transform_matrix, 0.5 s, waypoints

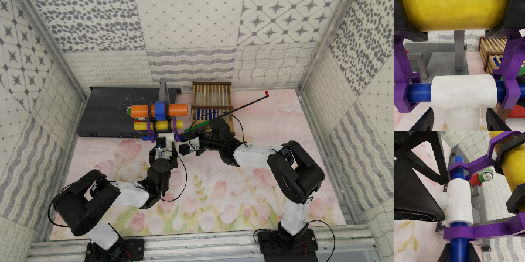R 370 51 148, 43 84 -32, 60 0 80, 19. L 349 119 130, 98 -5 -18, -5 -100 0, 56. Camera -138 5 928, 57 -1 -82, -5 -100 -2
right matrix: -0.676 0.599 0.430 0.370 0.538 0.002 0.843 0.051 0.504 0.801 -0.324 0.148; gripper: 0.019
left matrix: 0.176 -0.046 0.983 0.349 -0.011 -0.999 -0.045 0.119 0.984 -0.003 -0.176 0.130; gripper: 0.056

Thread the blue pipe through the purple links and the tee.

right matrix: -0.681 0.591 0.433 0.374 0.531 -0.008 0.847 0.049 0.504 0.807 -0.308 0.150; gripper: 0.000
left matrix: 0.188 -0.068 0.980 0.305 -0.013 -0.998 -0.067 0.119 0.982 0.000 -0.188 0.136
